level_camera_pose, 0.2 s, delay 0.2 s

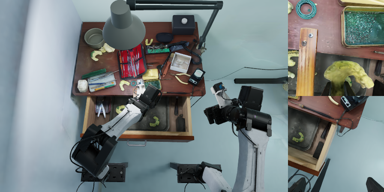R 292 725 193, -14 91 40, 94 0 33, 85. L -8 877 279, 3 90 44, 99 -10 13, 19. Camera 916, -1 94 33, 100 1 0
R573681298486591540594500533085 L498719320503590544599490513019

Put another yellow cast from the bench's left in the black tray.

L504728314489589545590490542000
